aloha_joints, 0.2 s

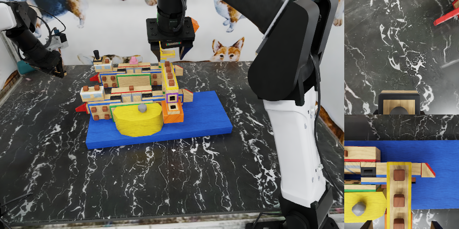R joints 38 118 135 -90 11 33, 357 -58 243, 35 3 -94, 9 -100 0, 51. L joints 7 133 124 -60 11 29, 533 329 97, 36 -15 -92, -42 -91 -1, 31. Camera -158 -35 505, 74 -4 -67, -6 -100 0
[0.117, 2.326, 2.162, -1.056, 0.188, 0.513, 0.33, 0.665, 2.053, 2.356, -1.565, 0.197, 0.584, 0.55]

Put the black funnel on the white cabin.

[0.082, 2.233, 2.163, -1.197, 0.278, 0.728, 0.00, 0.665, 2.053, 2.356, -1.565, 0.197, 0.584, 0.56]
